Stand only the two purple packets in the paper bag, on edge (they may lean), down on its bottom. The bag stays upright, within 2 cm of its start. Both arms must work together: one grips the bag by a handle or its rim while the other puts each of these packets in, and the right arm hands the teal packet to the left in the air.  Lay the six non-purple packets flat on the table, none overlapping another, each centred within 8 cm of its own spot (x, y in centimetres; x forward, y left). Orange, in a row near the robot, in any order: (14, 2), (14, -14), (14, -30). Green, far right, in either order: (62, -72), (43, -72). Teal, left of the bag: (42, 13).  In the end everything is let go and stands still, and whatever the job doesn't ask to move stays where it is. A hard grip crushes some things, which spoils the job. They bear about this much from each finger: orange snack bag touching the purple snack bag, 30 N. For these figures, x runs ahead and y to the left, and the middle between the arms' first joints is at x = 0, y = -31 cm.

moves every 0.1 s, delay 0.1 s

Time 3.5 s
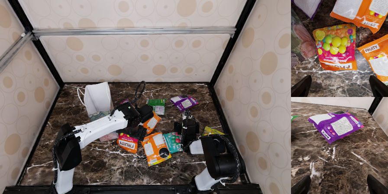C549 R562709381518548586598485488094 L482693350490598519595515473094

L493500500488498503500
L492501501489498503500
L492501500490498503500
L493501500490498503500
L493501501490498503500
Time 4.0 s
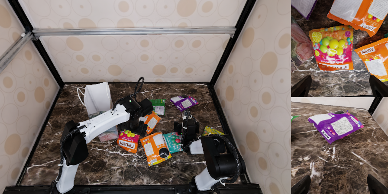C549 R562709381518548586598485488094 L483693354493599510597509476094

L491501498492499504500
L489501495493500505500
L489501492494500505500
L490500493495501505500
L490500495496501505500
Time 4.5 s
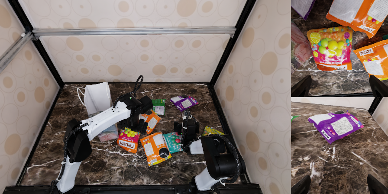C549 R562709381518548586598485488094 L484693355494600505597507477094

L490500495496501505500
L491501496497500505500
L492501497497500504500
L495501498
L497500500
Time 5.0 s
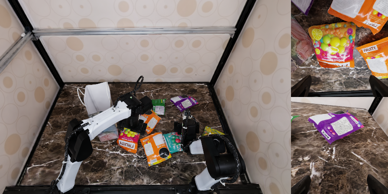C549 R562709381518548586598485488094 L482693353491600502597509476094

hold
hold
hold
hold
L501515502501499500500
L501530503501498500500
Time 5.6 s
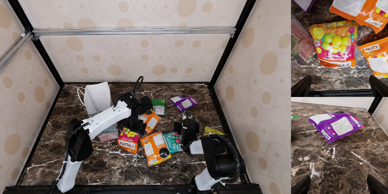C549 R562709381518548586598485488094 L481693353490599501597510476094

L501534503
L502535504501497499500
L504532507503496498500
L503532506502496498500
L502526505502496499500
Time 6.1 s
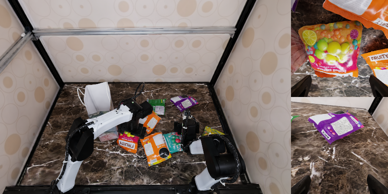C549 R562709381518548586598485488094 L481704353489599500597511477094

L502522504502497499500
L501519503502497499500
L499519502
L499517501
L498516501
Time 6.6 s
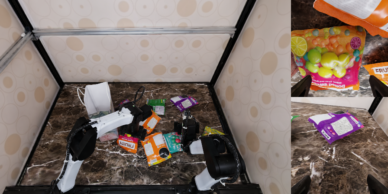C549 R562709381518548586598485488094 L482711354490600501597510478094

L498516501
L498515500
L498513500500498500495
L498511499500498500495
L497510499500498501492
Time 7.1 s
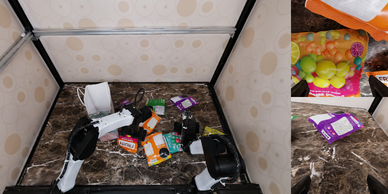C549 R562709381518548586598485488094 L482714355491600502597509478091

L497509498500498501492
L497508498500498501492
L497508498500498501492
L497507498500498501492
L497507498500498501492
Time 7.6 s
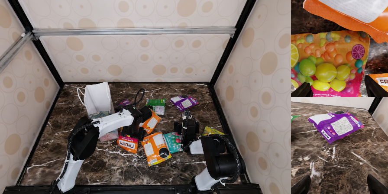C549 R562709381518548586598485488094 L482715355491600502597509478077

L498505498500498501492
L498504499500499500492
L498503498499499501492
L498503498499500501492
L498502498499500501492
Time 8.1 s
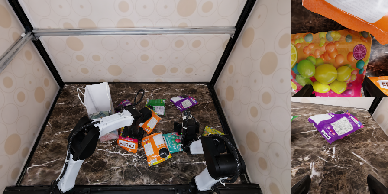C549 R562709381518548586598485488094 L482716355491600502597509480068

L498503498499500501495
L498502498499500501495
L498503498499500501506
L498502498
L498502498
L498502498
L498502498
L498502498
L502488498
L506473497
L509463497
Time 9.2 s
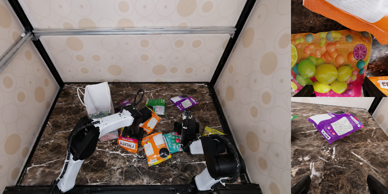C549 R562709381518548586598485488094 L481716355490599502597510480067

R485486488493499502500 L515445497
R469473476486497504500 L518432496
R462465470483497505500 L515440482501505498500
R468472468480499504500 L508454467500509499500
R477496461473502501500 L499468454499512501500
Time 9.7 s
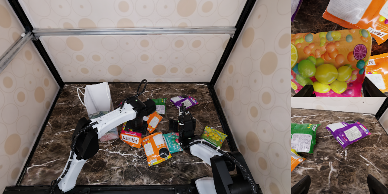C549 R551695378509552585599490496094 L487702355490600502597510480067

R490515464475503498500 L498469465500510499500
R491513465477502496500 L497466468503511496500
R490506467480501496500 L494467467504511494500
R482496470481499496500 L489471459504513494500
R479494471482499495500 L488472460505512493500
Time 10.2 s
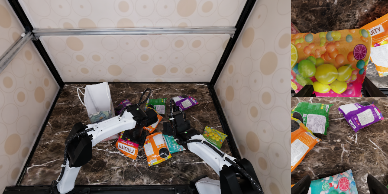C549 R541695367507572569599488503094 L483700340485599499594514469067

R482500470480499494500 L487474463506511492500
R484506468479498492500 L484476468506508492500
R486507468479498492500 L478478474506504492500
R485505469479497493500 L474479478506501492500
R484503470480497493500 L471480481506499492500
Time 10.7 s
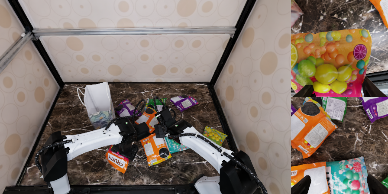C549 R530693360506584554598485513094 L472697324486599501591513461067

R483504469479497494500 L469481485506496492500
R482504467479496494500 L467482488506495493500
R483504467479496494500 L465484490506493493500
R492504473484498495500 L478485495505495494500
R492504473483498495500 L475486498505494495500
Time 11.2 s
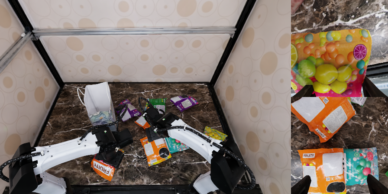C549 R519693352506593537596484524094 L457695316490599503593511466067

R490503471482497495500 L472488499505493495500
R482502470480495495500 L461489496505491496500
R489502474484497495500 L472487498505494496500
R491502472483497495500 L472487499504494496500
R490502470482497495500 L468490500503493497500
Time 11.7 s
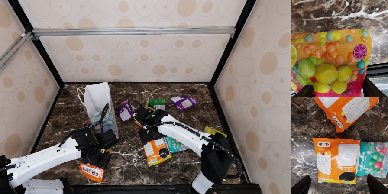C549 R511693346506597522594487532094 L445694314492600505597509476067

R484501468480496495500 L458492499503491498500
R490501473484497495500 L470490498503496498500
R501502478488499495500 L471491501502497499500
R509501484491501495500 L468493505502497499500
R511500487493501495500 L459495508501494499500
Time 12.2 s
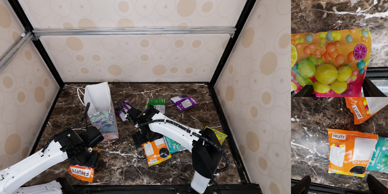C549 R504693341506599509592491539094 L432694314492600505599508491067

R510500489495501495500 L471493504
R509500490495501495500 L474494509501502500500
R508500492496501496500 L473496515500503500500
R505500495497501497500 L465499521499500501500
R503500497 L477497517501503500500
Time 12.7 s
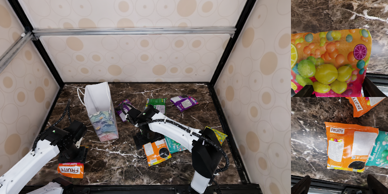C549 R506693338509600505592490538094 L417695317491600500599509505067

L482505519502506500500
L482512522502507500500
L480516523502505501500
L487523521503505501500
L494528518507506500500
